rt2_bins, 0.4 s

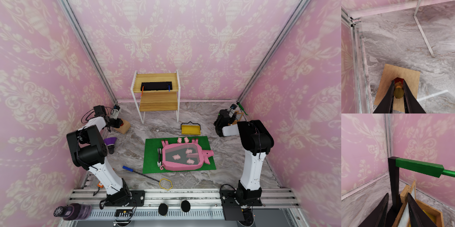R 505 -393 135, 64 -76 -7, -77 -64 0, 40. L 454 437 82, 58 -17 -80, -26 -97 2, 18. Camera -51 64 797, 63 0 -77, 0 -100 0

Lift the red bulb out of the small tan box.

0 106 157 128 133 139 134 149 126 129 138 129 131 128 214
